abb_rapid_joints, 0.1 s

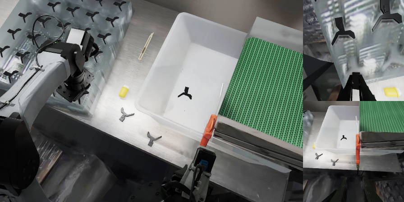R joints 57 69 68 -57 39 45, 241 -54 248, 76 0 -65, 1 -100 1, 29. L joints 11 112 88 -63 -15 -65, 364 347 88, 0 26 -96, 97 -22 -6, 13. Camera 151 0 781, 36 15 -92, 38 -93 0
T_ROB_R: MoveAbsJ [57.0,68.9,67.5,-56.9,39.4,44.8], vmax, fine, tool0;
T_ROB_R: g_MoveTo 29.1;
T_ROB_L: MoveAbsJ [11.2,111.8,88.3,-63.4,-15.1,-65.0], vmax, fine, tool0;
T_ROB_L: g_MoveTo 13.0;

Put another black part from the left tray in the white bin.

T_ROB_R: g_MoveTo 30.2;
T_ROB_L: MoveAbsJ [5.8,110.4,94.3,-67.2,-14.0,-63.2], vmax, fine, tool0;
T_ROB_L: g_MoveTo 6.7;
